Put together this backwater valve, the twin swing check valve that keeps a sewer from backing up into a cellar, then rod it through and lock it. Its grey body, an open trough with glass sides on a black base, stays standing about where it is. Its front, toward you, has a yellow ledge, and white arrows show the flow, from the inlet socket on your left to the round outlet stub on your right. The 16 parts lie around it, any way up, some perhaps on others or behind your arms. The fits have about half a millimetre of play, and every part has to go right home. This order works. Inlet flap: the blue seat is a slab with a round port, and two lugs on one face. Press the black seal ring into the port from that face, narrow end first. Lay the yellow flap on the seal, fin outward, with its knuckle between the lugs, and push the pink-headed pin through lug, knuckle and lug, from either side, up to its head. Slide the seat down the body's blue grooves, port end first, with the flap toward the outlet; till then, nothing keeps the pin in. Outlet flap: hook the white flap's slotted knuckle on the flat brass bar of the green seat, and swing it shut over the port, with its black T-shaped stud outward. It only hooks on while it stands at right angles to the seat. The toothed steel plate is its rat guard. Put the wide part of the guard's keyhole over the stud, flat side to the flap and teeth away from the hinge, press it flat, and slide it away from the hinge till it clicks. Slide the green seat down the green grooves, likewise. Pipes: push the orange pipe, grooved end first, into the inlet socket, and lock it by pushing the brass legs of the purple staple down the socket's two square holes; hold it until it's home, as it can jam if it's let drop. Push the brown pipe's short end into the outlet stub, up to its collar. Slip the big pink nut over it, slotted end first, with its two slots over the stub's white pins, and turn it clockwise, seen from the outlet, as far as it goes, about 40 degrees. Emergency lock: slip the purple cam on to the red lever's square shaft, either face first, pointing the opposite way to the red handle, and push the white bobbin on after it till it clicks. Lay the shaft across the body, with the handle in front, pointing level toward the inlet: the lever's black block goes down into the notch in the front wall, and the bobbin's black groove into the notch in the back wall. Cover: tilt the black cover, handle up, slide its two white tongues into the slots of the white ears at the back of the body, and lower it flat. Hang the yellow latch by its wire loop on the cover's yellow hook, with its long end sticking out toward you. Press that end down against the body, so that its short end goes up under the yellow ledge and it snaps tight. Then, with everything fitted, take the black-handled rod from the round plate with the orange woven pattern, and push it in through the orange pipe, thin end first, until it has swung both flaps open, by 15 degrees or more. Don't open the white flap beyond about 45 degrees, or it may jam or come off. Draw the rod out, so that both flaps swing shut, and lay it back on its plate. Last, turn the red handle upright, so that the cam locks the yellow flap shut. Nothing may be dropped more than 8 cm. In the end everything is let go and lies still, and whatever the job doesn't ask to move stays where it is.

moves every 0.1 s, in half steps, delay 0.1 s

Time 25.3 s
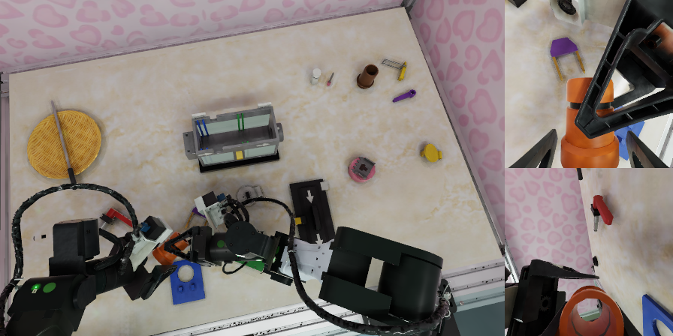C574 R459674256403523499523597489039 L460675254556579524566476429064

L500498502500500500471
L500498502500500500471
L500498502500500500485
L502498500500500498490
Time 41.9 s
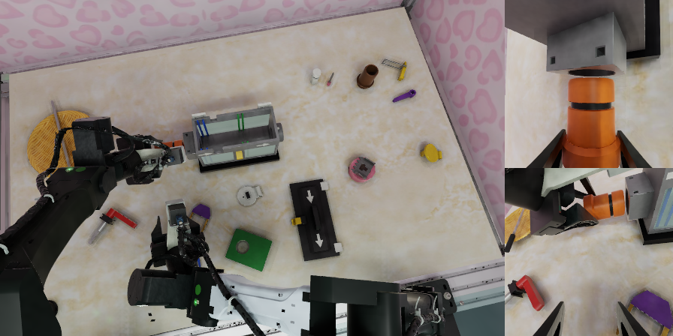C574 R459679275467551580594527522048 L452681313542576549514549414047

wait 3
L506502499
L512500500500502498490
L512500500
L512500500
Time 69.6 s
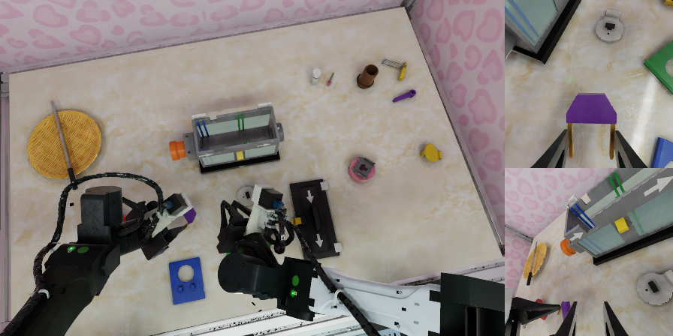C574 R490667279459543580580560509024 L464680274555576535553501415042

R453522448513496531500 L512480502518532481490
R469520460510496522500 L514480503515528483490
R476512467510500524500 L514476503515530483490
R478502474510500524500 L516474503515530483490
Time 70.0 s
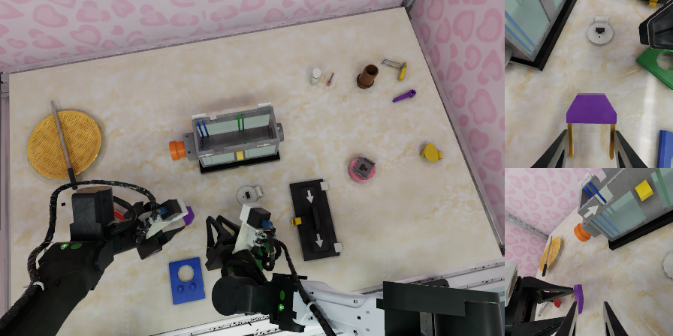C574 R482671272451534580572568514024 L464680273562571533543504410042

R477506469509500520500 L511474506513528482490
R481508472507498516500 L513470506513526482490
R485498481508500514500 L515470507511522484490
R486492485508500514500 L515474505508516487490
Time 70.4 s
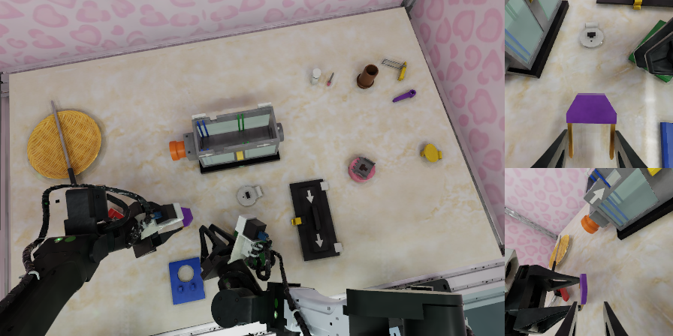C574 R478674268447527581565574517024 L463680273569566530534507406042

R486492485506500509500 L515476505506512489490
R489496484507498507500 L515478505504508489490
R489500484505498505500 L513478506502506490490
R491502484505498505500 L513478506500504490490
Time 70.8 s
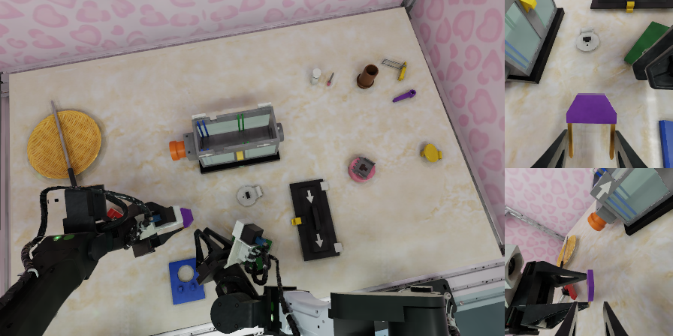C574 R475673266445522581559578519024 L463679273571564528529510405042

R491504484506498503500 L511482506499504492490
R494502487506498503500 L507488503499502494490
R498500491 L504496499
R501498494
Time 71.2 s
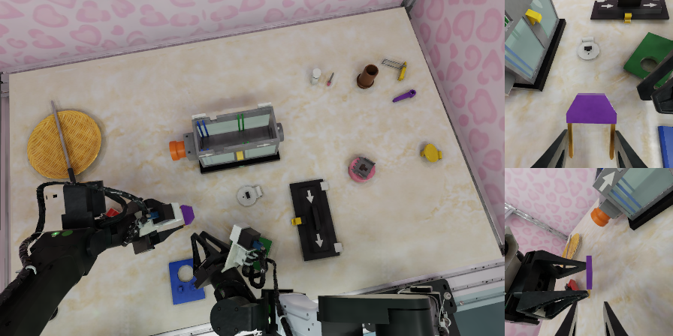C574 R473674264444520580557580520024 L465677274574561527528509404042

R501498494
R501500494
R503502494
R503502496
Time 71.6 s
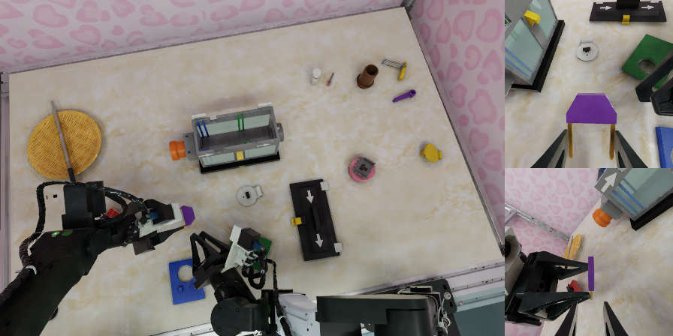C574 R473674264444518581556580521024 L465677273575561527528508404042

R502504498
R502504498
R502504498
R502504498
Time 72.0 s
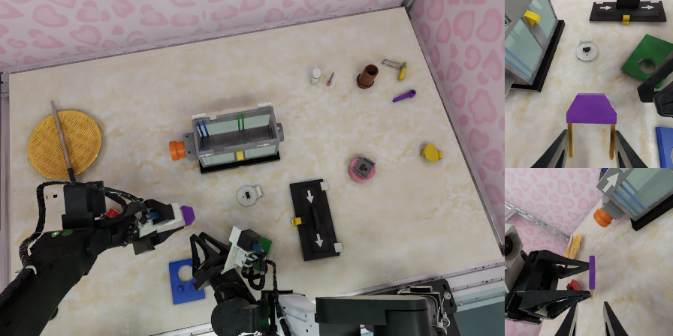C574 R473674264444518581557580522024 L465677273575561527528508404042

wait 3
R495504515
R489506526
R489506526
R480500529
R477496526
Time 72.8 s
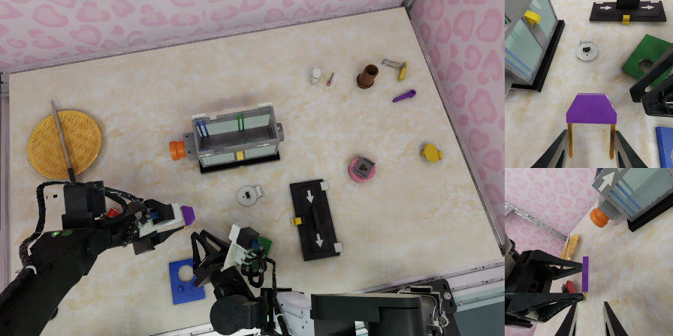C574 R473676266445519581559578522024 L465677273575561527528508404042

R473494524497496504500
R479494516
R481494515
R481498517
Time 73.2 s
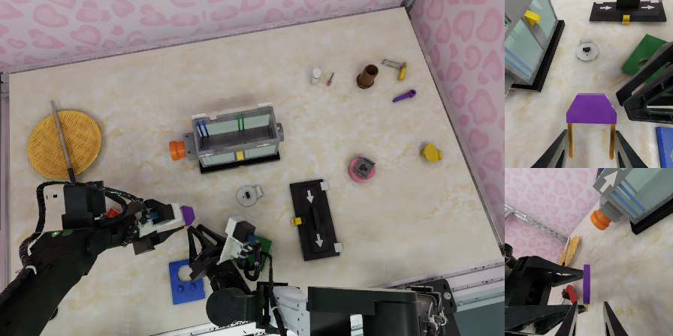C574 R471675268445519581558579521024 L465677273575561527528508404042

R483500515
R483502517
R483504517
R483502515
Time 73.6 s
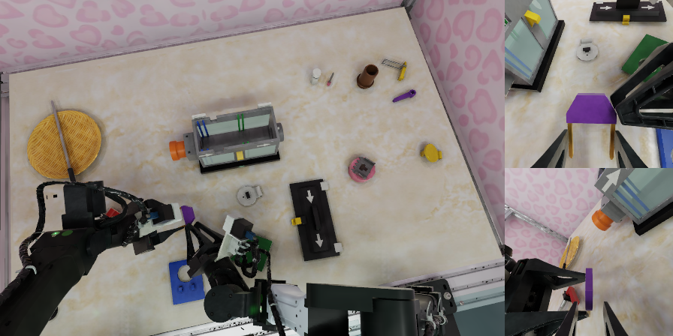C574 R470675270445518581557579521024 L465677273575561527528508404042

R487502514
R490500508
R491500506
R491500506
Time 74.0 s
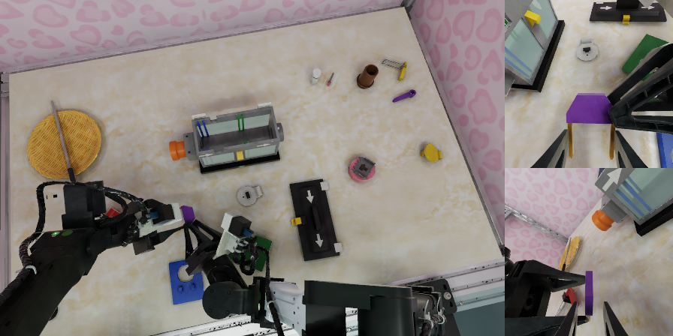C574 R469676271444518581557579521024 L465677273575561527528508404042

R491500506
R493500507
R495502505
hold
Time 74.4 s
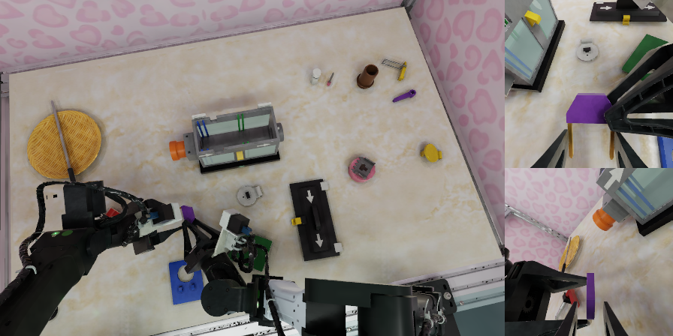C574 R468676272444519580557579521024 L465677273575561527528508404042

hold
hold
hold
hold
R500498500502502502477
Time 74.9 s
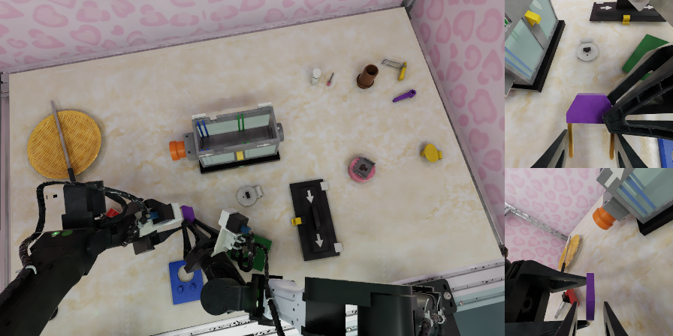C574 R468676272443519580557579521024 L465677273575561527528508404042

R500498500502502502477
R500498500502502502492
hold
hold
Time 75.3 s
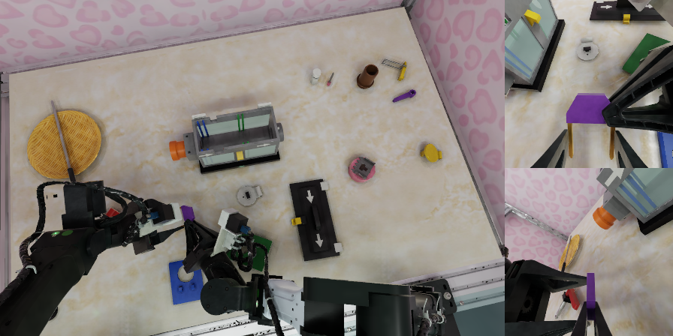C574 R468676272443519580557579522006 L465677273574561527528509404042

hold
hold
R504498503
R504498503
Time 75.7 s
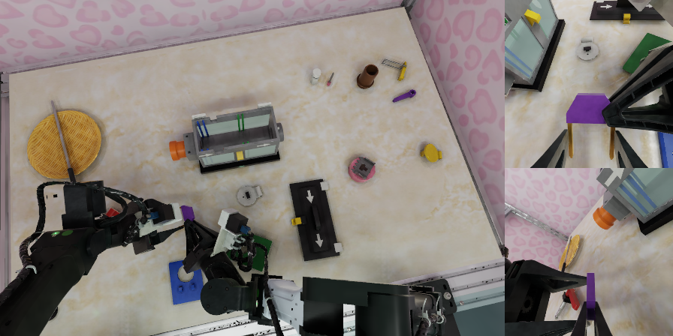C574 R468676272443519580557579522006 L465677274574561527528509404042

R504498503
R504498501
R504498501
R504498501
R504498503
R504498503
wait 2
L502500498500500500514
L500500498500500500510
L500500498500500500507
R497500495
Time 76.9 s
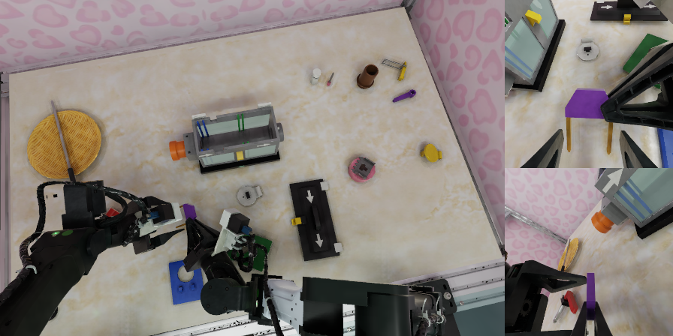C574 R469676272445518582558579521006 L465677274574561527528509404052

R493500495498494502495
R493500495498494502495
R495500495498494502495
R493500495498494500495
R495500495 L493494497
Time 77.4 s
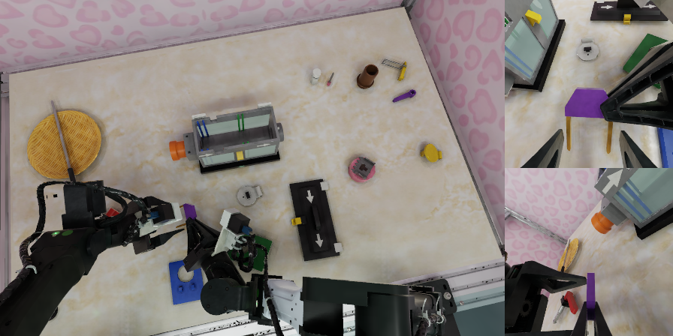C574 R469676272445518582558579521006 L465677274574561527528509404052

R497500495 L487488494
L472476489
L460462486
L458456486
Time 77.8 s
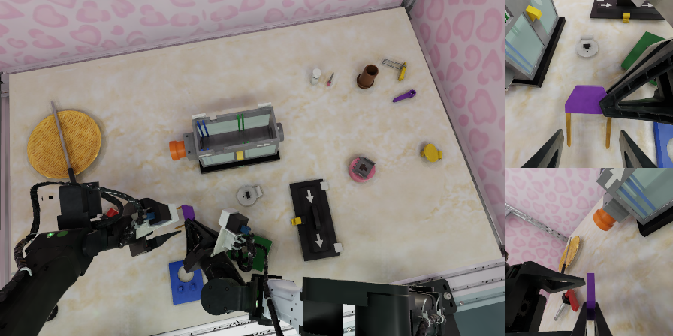C574 R468676272444518581557579522006 L462676273574562527529507405052

L464456483
L483470481501506496500
L497482485499506496500
L504488489499506496500
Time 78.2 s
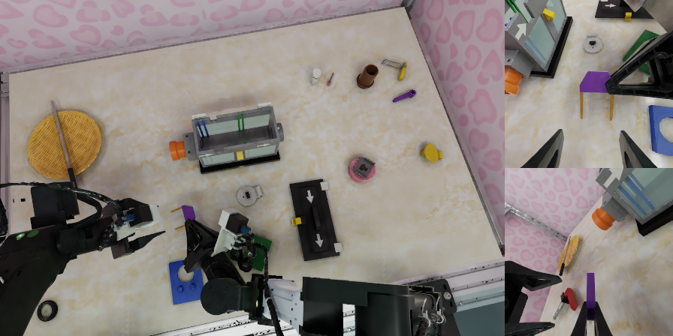C574 R468676272444519580558579522006 L456671272572563529530509405052

R500496502 L505488495501504496500
R500494502 L504488499503504496500
R500494500 L504488501503504496500
R500494500 L502488500505502497500
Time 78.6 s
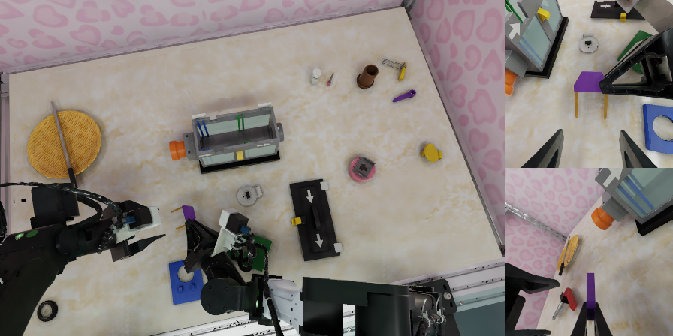C574 R468676272444519580558578522006 L456671270573563527529507404052

R500496500 L502492500
hold
hold
hold
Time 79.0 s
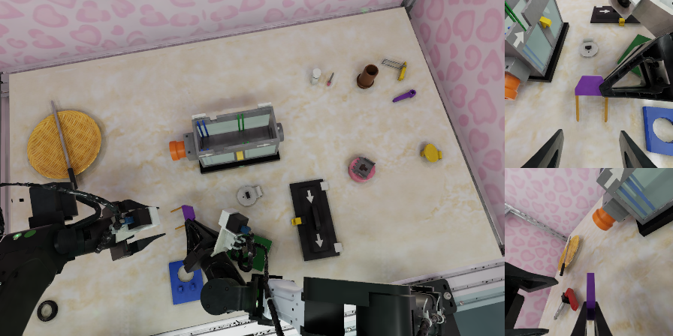C574 R468676272444519580558579522006 L457670271574561527528509404052

hold
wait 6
R501470527503504486496 L472480519494498497500
R501442551505506471495 L444456540489496494500
R497424562507506463495 L446454569487494492500
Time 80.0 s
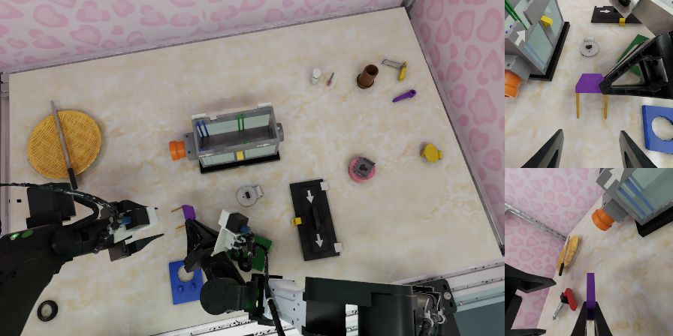C574 R469675273445521581560577521006 L454668272574561528529508405052

R492422564507504461495 L469470578484496489500
R492446553506502454495 L495490568478500486500
R496488530504498456495 L506500542480500488500
R496496532504498456495 L507498550482498488500
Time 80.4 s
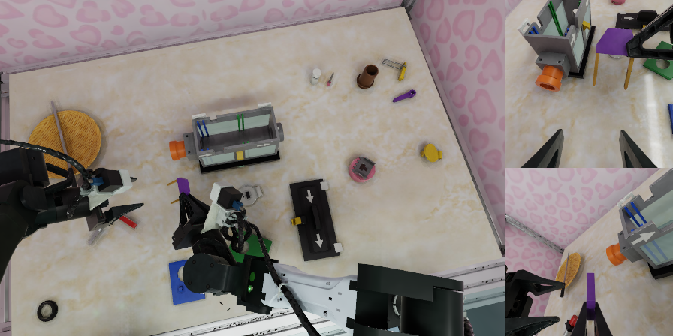C574 R468660284452523585569569520006 L446663286575560530533505406052

R497488538504498456495 L509496559480494488500
R493468550506500458495 L505494582480494488500
R495466540506500469496 L507500560482494488500
R496476534506500469495 L507502558480494488500
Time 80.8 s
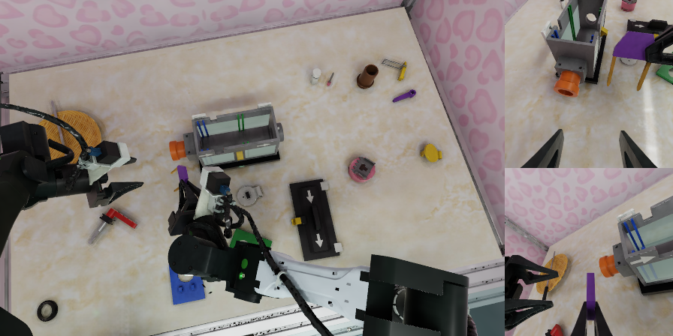C574 R468658290458530586581555520006 L446662297576558528535499406052

R496486532505500464496 L507504562478494488500
R495486540505500460495 L505504582478492488500
R496492534504500468495 L509508559481494490500
R500512535505502464495 L511524549480494488500
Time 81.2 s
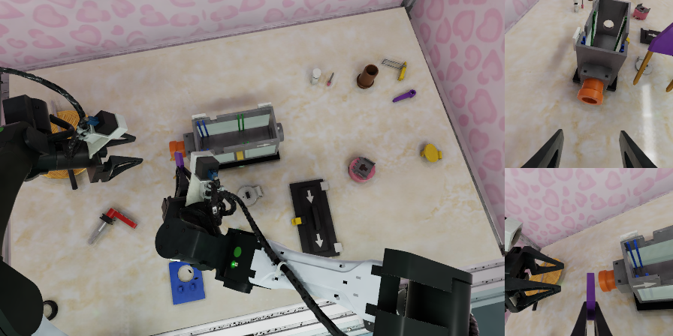C574 R468653295463532587587545520006 L444662309578557528538493408052

R498526532504502458495 L511538551478494488500
R495528538506504456496 L508550567478494488500
R498528530505504464495 L508542544481496490500
R504532533505506464496 L510546520485498493500
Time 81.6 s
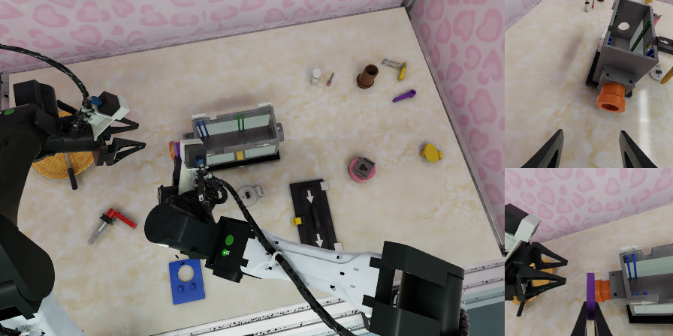C574 R467652300467535588592533521006 L444667318579555527540486410052

R504532535505506464496 L514544503489498494500
R501530541507508465496 L513550505493500497500
R503530539506508467496 L514558503493500497500
R505528529505506471495 L512556500493500497500
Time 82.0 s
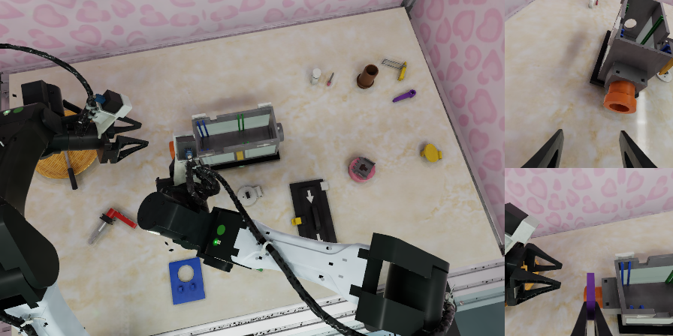C574 R467654304473538589596521520006 L444671320579555526541483411052

R505526527505506472496 L513550498493500497500
R503524527505506474496 L512544500494502497500
R501522529504506476495 L512542500494502497500
R503524529504506476495 L513544498493502497500
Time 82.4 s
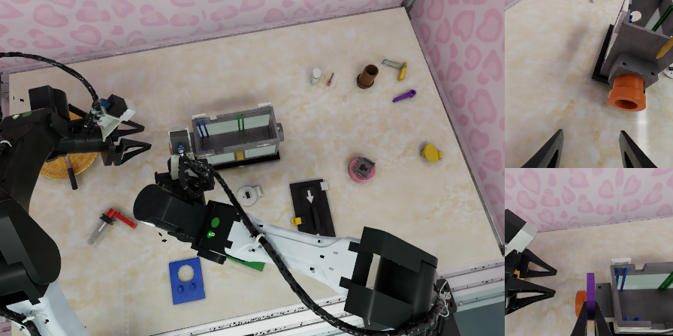C574 R467656307478538590597512519006 L444676320580555526542482411052

R503526527504506476495 L513544498493502497500
R503524525504506476495 L513542496493502497500
R502522521504506480495 L513538496493502497500
R503520517503504484495 L513532494493502497500
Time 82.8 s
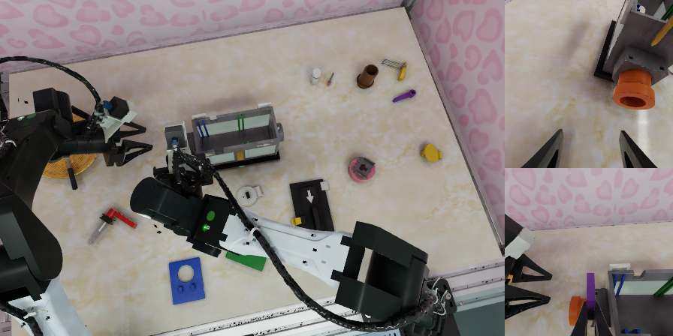C574 R467657310481539590598505518006 L444679320580555526542482411052

R504518513502504488496 L513528494494502497500
R502518511502504490495 L513526494494502499500
R502518511502504490495 L513524494492502499500
R502518511502504490495 L513522496494502499500
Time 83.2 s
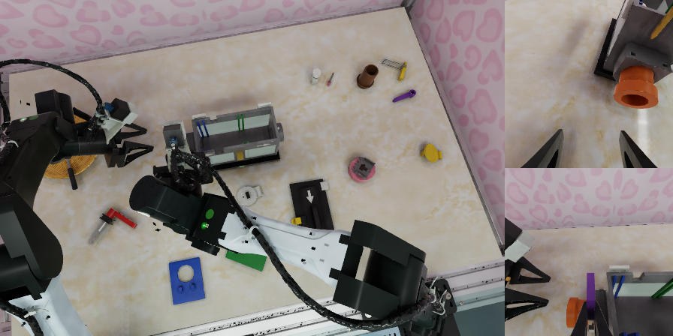C574 R467657311482539591598503518006 L444680320580554526541482411052

R502516509501504492496 L511520496494502499500
R503510505501502494495 L506514499
L500506500
hold
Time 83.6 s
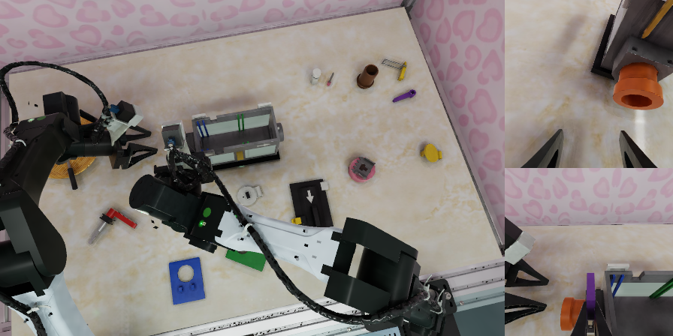C574 R468660312485539591599499517006 L446683319580554524540479411052

R500496500 L498496502
L498494502
L500494502
L499494504
L499496504
L497496504
hold
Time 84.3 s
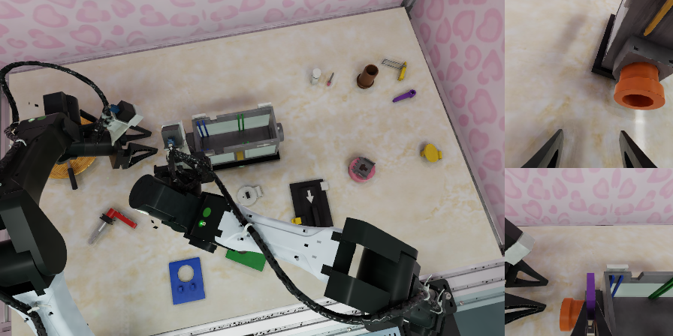C574 R468659312485539591599498517006 L446683320580554524540479411052

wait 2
R498504498
R497508495
R499514496
R499518494
R501518496
R501520494
R503522494
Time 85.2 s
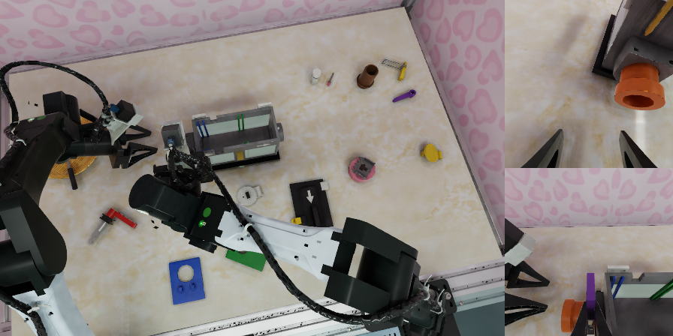C574 R468659312485538591599499517006 L446682320580554524540480411052

R503522494
R503522494
R503522494
R503518496
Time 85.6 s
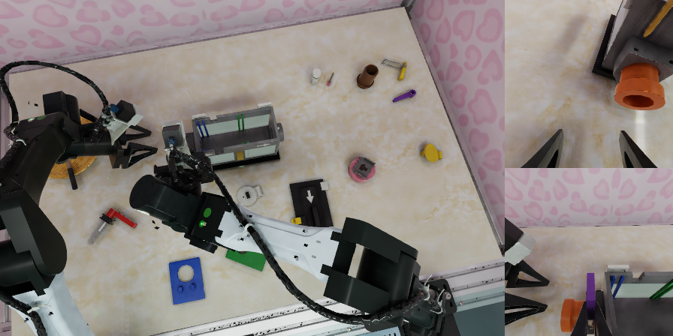C574 R468659312485538591599500517006 L446682320580554524540480411052

R502514498
R500508500
hold
hold
